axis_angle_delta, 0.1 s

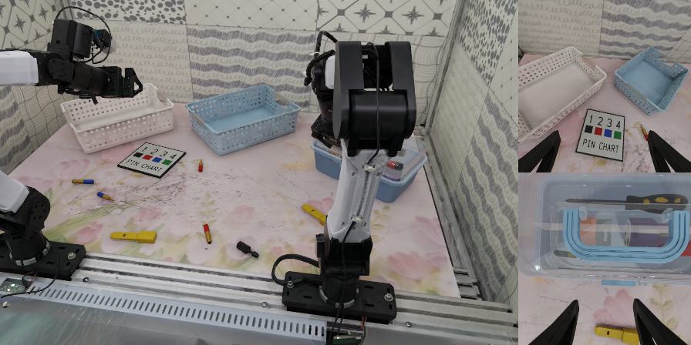R 331 -302 130, 40 -22 -89, -51 -86 -3, 60. L 359 236 230, 84 -14 -53, -8 -99 13, 94. Camera -486 -237 638, 80 13 -59, 16 -99 0

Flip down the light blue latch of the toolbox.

right position: -0.4 -1.2 -0.4; rotation: -0.54 0.37 -0.75 3.4; gripper: 6.0
